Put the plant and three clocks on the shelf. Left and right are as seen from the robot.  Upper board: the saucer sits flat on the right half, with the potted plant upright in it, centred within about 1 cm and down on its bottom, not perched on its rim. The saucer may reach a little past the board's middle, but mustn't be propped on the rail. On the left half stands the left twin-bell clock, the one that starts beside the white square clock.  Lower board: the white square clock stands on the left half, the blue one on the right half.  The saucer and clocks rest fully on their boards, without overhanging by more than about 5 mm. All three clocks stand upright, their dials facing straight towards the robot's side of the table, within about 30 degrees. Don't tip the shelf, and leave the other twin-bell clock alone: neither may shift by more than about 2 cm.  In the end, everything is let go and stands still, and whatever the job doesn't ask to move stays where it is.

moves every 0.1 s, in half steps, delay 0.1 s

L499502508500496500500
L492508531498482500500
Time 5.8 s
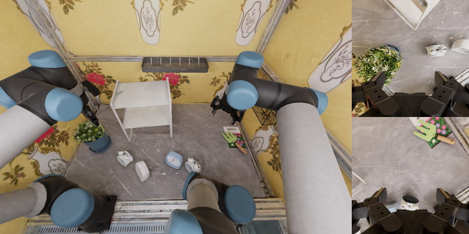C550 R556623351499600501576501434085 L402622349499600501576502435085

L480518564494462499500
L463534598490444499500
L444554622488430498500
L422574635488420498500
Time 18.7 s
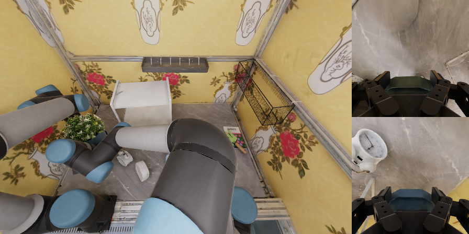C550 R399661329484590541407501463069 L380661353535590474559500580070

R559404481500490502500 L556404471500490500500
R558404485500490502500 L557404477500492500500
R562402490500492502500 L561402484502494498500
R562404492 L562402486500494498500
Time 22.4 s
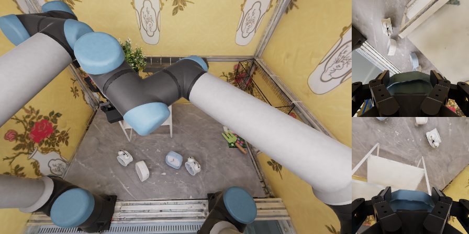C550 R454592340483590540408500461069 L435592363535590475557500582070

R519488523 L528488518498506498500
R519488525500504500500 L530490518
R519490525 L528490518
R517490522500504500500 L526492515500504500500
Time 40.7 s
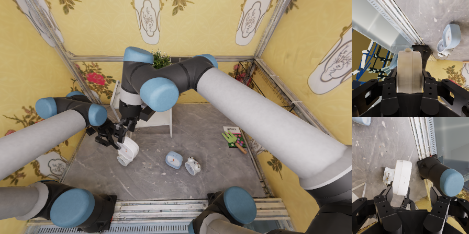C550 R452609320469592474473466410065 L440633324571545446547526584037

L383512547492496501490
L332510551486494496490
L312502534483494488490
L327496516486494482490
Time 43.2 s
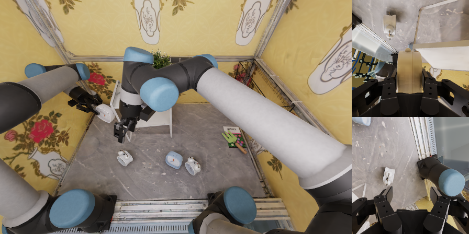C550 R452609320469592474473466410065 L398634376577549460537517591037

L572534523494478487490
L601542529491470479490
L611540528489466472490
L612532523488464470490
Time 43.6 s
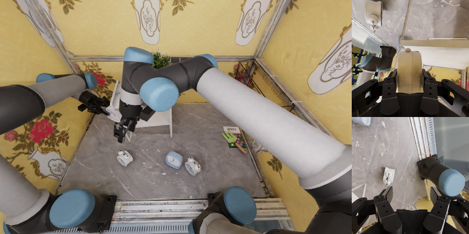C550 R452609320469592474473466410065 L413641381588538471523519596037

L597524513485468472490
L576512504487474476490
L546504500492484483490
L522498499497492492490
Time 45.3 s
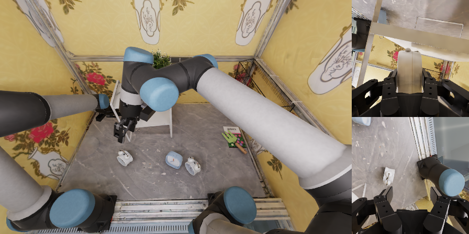C550 R452609320469592474473466410065 L429645382597520486509524597037

L504506501
L502506500
L504506501
L504506501
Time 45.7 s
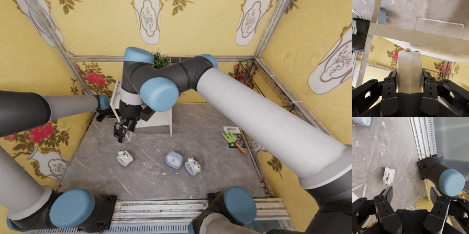C550 R452609320469592474473466410065 L430645382597521486509523597037

L504508499
L504508499
L504508501
L504508501
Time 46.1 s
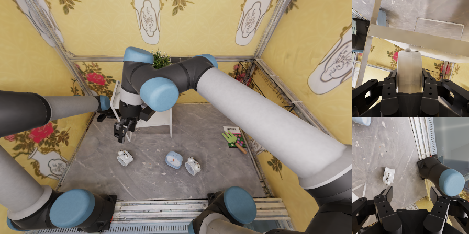C550 R452609320469592474473466410065 L430646382597521486509523597037

L504506501
L502508500
L502508502
L500508502
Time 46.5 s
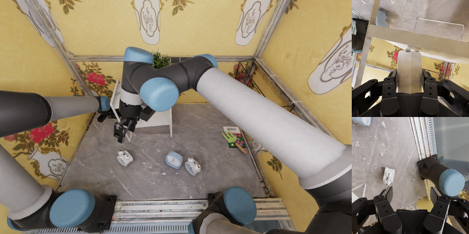C550 R452609320469592474473466410065 L431646382597521486509523597037

L500508502
L500510500
L500510500
L500510500
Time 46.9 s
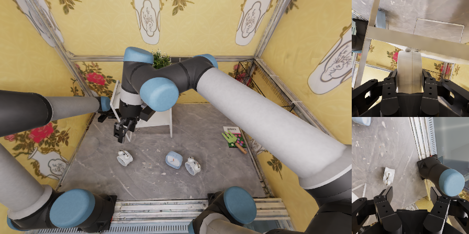C550 R452609320469592474473466410065 L431647382597521486509523597037

L500510502
L500510502
L500500500
hold
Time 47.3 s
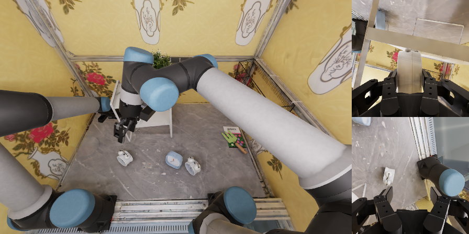C550 R452609320469592474473466410065 L431647382597520486509523597037

hold
L500504502
L500504502500500500514
L500504502
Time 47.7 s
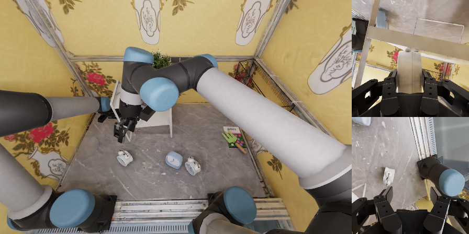C550 R452609320469592474473466410065 L431647382597520486509524597037

hold
L500502502500500500496
L500502500500500500489
L500502500500500500490
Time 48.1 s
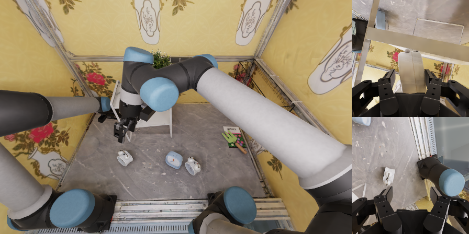C550 R452609320469592474473466410065 L431647382597520486509523597038

hold
L500500500
hold
L500500502
L500500502500500500507
L500500502500500500507
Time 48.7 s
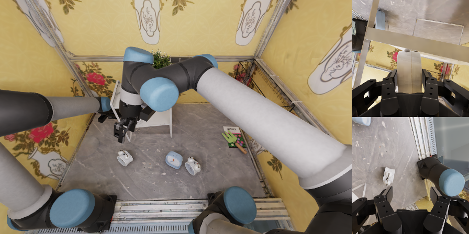C550 R452609320469592474473466410065 L431647382597520486509523597040

L500500500500500500510
hold
L500502500500500500508
L500502500500500500505
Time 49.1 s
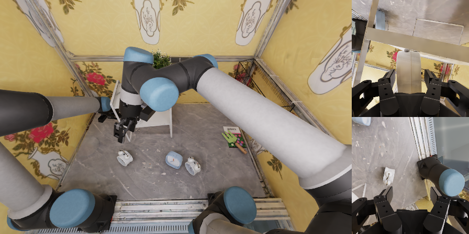C550 R452609320469592474473466410065 L431647382597520486509523597051

hold
hold
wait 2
L475478507
L450458516
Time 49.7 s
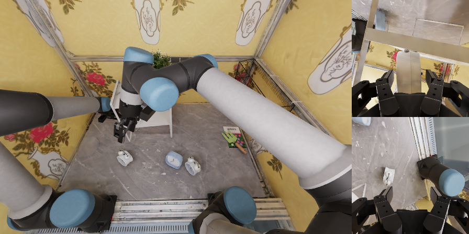C550 R452609320469592474473466410065 L431647383597520486509524597055

L433438518
L436436514
L459456507
L481478506
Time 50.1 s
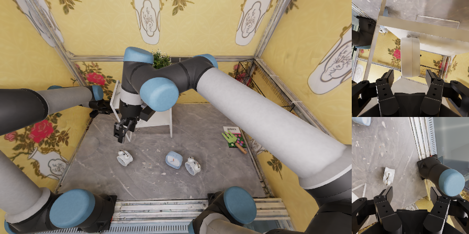C550 R452609320469592474473466410065 L419637385597520486509524597055

hold
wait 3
L492518483504502502500
L474570434507512509500
L452630373510522517500
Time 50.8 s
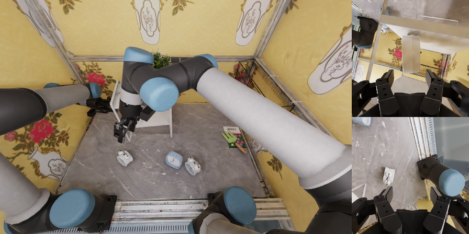C550 R452609320469592474473466410065 L418640382596522485510522597055

L437662329511530522500
L440652327509530521500
L456604371508522513500
L478546435503510506500
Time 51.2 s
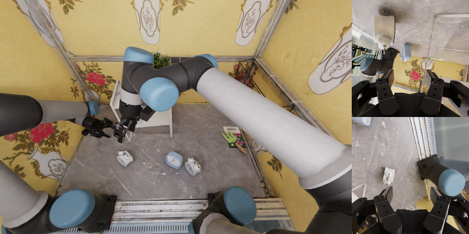C550 R452609320469592474473466410065 L409664356590534471524519595055

L494510481
hold
hold
hold
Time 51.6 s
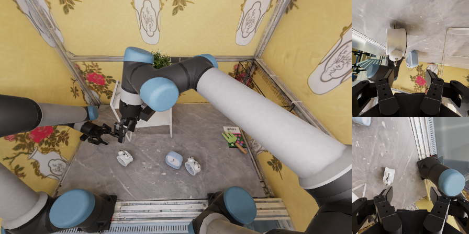C550 R452609320469592474473466410065 L407668351588535469526519595055

hold
L508512487503512504500
L521542460508538515500
L528568439513562526500
L521564446511558526500
L508534471506532515500
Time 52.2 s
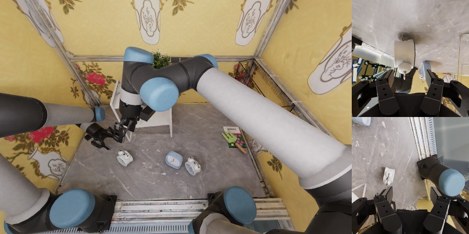C550 R452609320469592474473466410065 L410676344575546452546518587055

L501508492501508504500
hold
hold
hold
L509506493500500500521
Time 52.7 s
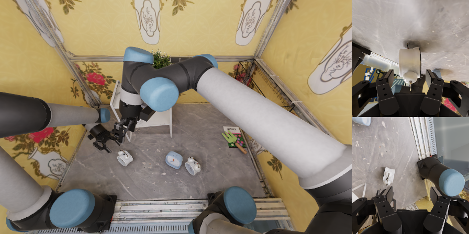C550 R452609320469592474473466410065 L411678342568549446552518583055

L516512486500500500521
L523518481500498500520
L522516483500498500508
L522516483
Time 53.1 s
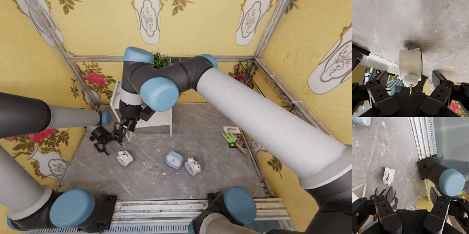C550 R452609320469592474473466410065 L414680340569549447552518583076

L518512486
L518512486
L520512486
L524516483
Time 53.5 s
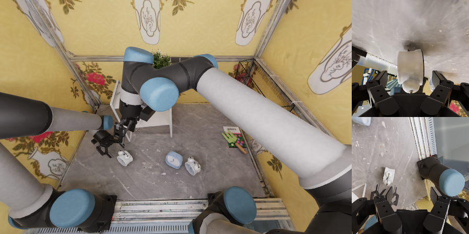C550 R452609320469592474473466410065 L417683337569549447552518584076

L524516483
L524516483
L520512486
L511506493500500500460
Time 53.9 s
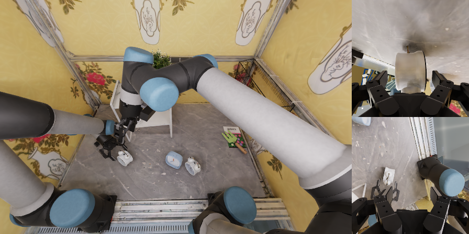C550 R452609320469592474473466410065 L421686333569549447552518584076

L504502499500500500460
L500500500500500500460
L500500500500500500460
L500500500500500500460
